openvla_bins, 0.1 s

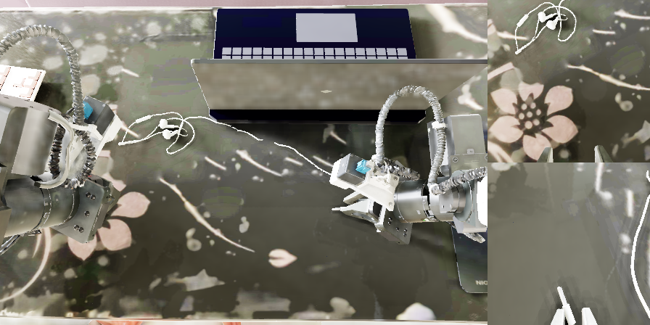R 164 66 721, -63 13 76, 30 -87 40, 13. L -179 37 593, 26 -2 97, 89 39 -23, 31. Camera 691, -3 -45 -89

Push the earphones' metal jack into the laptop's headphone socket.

128 128 128 128 128 128 18 128 128 128 128 128 128 84
